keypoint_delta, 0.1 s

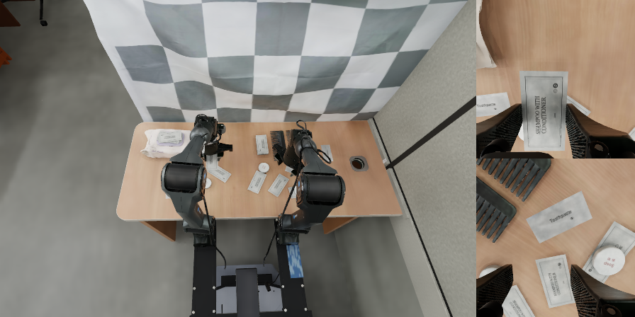R 194 877 408, -2 100 -2, 67 0 -74, 60. L -105 861 446, -1 100 -3, 100 1 4, 46. Camera 940, 0 89 46, 100 0 0

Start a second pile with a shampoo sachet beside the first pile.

R515501477510501512497500490 L537504521491501507512502506
